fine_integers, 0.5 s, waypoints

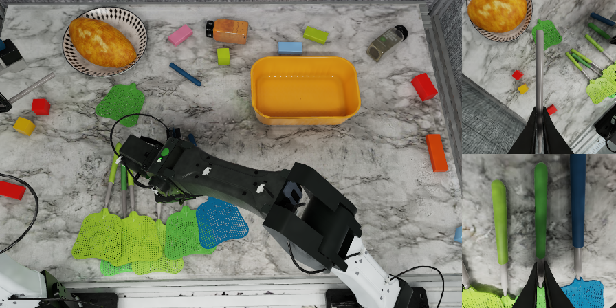R 248 84 14, 16 1 -99, 14 -99 1, 8. L 362 402 193, 20 -26 -94, -77 -64 1, 8. Camera 6 -4 850, 36 -2 -93, -2 -100 2
24805,8355,1411,31239,2208,2459,837,36166,40211,19286,26746,-12601,4459,839

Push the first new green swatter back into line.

24694,9582,1502,31235,807,2602,0,36111,40182,19362,26805,-12529,4521,0
